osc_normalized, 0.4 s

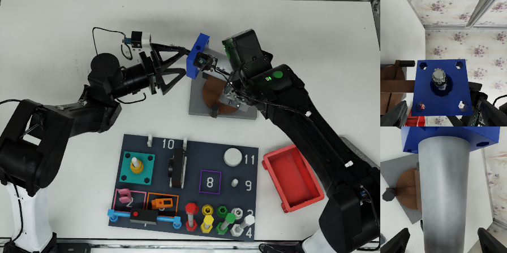R 400 -142 177, 55 3 -83, 78 -36 50, 84. L 442 -3 158, 40 -92 -1, 2 -1 100, 89. Camera -23 -23 990, 34 0 -94, 1 -100 1

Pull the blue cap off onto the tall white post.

[0.043, 0.002, -0.054, 0.000, 0.000, 0.000, -0.87, 0.004, 0.001, -0.005, 0.000, 0.000, 0.000, -1.00]
